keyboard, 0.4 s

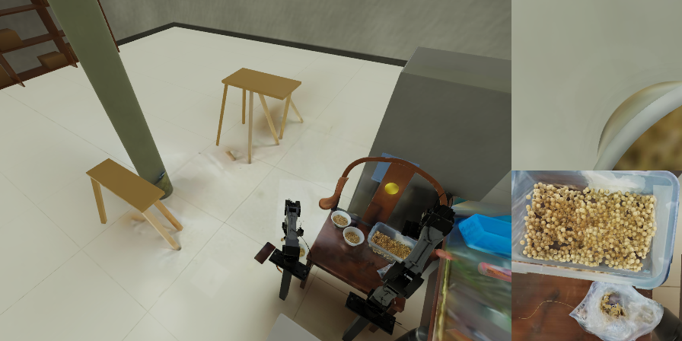R 713 955 607, 22 90 38, 85 1 -52, 92. L 280 1631 962, 32 94 -9, 56 -27 -78, 4. Camera 1265, 0 67 74, 100 0 0

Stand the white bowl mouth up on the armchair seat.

L> a10 r78 s16 k3 q1 l1 x4
